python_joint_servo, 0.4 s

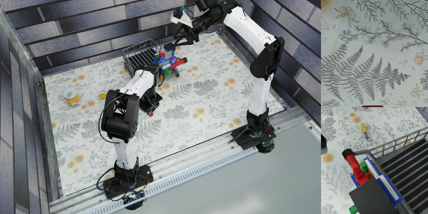R joints 18 104 118 -66 -37 -35, 384 -70 323, 27 74 -62, 92 -38 -5, 48. L joints -39 95 73 -68 0 -60, 230 121 97, 1 1 -100, 36 -93 0, 16. Camera -344 303 955, 55 -22 -81, -38 -92 0
right.servo_j([0.322, 1.818, 2.065, -1.150, -0.649, -0.610])
right.gripper.move(0.048)
left.servo_j([-0.682, 1.656, 1.275, -1.180, -0.005, -1.056])
left.gripper.move(0.016)

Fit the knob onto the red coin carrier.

left.servo_j([-0.846, 1.625, 1.422, -1.176, -0.340, -1.111])
left.gripper.move(0.012)
